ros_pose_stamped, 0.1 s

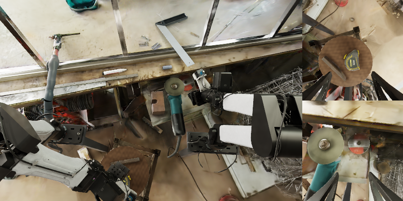R 237 -268 103, 49 29 -82, 45 -89 -4, 69. L -176 56 67, -14 -26 -96, -88 48 0, 91. Camera -101 -67 823, 37 2 -93, 6 -100 0
right_pose: {position: {x: 0.2371, y: -0.2678, z: 0.1032}, orientation: {x: -0.930, y: -0.216, z: -0.282, w: 0.089}}
right_gripper: {position: 0.0690}
left_pose: {position: {x: -0.1765, y: 0.0560, z: 0.0670}, orientation: {x: 0.504, y: -0.851, z: 0.077, w: 0.125}}
left_gripper: {position: 0.0913}

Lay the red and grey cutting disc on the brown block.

right_pose: {position: {x: 0.2752, y: -0.2785, z: 0.0949}, orientation: {x: -0.882, y: -0.281, z: -0.356, w: 0.125}}
right_gripper: {position: 0.0678}
left_pose: {position: {x: -0.1763, y: 0.0562, z: 0.0669}, orientation: {x: 0.504, y: -0.851, z: 0.076, w: 0.125}}
left_gripper: {position: 0.0918}
